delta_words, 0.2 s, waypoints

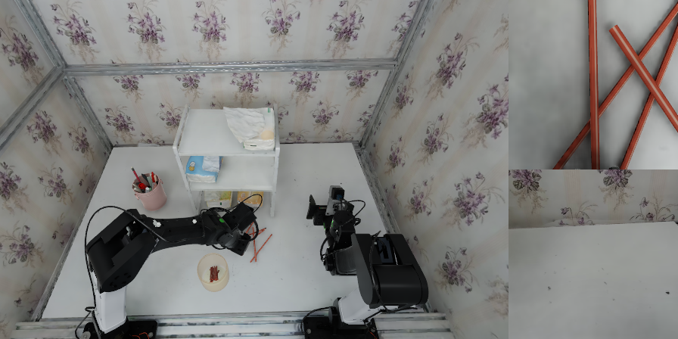R 238 749 500, 1 19 98, 100 4 -2, 93. L -53 856 393, 18 94 29, 87 -2 -50, 13. Camera 875, 0 77 64, 100 0 0

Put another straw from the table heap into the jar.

R right 0 L right 1 down 1 away 8 tipaway 3 ccw 1 close 1
